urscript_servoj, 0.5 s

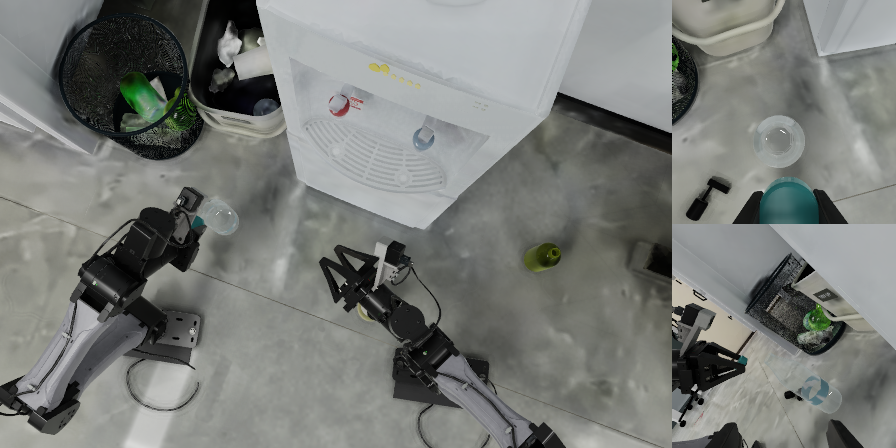R joints 51 42 17 24 -3 49, 183 -54 241, 58 82 -2, 52 -39 -76, 53. L joints -27 50 61 -64 2 -2, 202 210 233, 53 -28 -80, -43 -90 4, 29. Camera 81 -69 1447, 13 2 -99, 15 -99 0
servoj([0.8988, 0.7301, 0.3018, 0.4159, -0.0458, 0.8614]) # right
rq_move(107) # right
servoj([-0.4670, 0.8666, 1.0701, -1.1206, 0.0298, -0.0319]) # left
rq_move(173) # left

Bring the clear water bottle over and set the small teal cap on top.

servoj([-0.4528, 0.8524, 1.0595, -1.1078, 0.0149, -0.0140]) # left
rq_move(255) # left
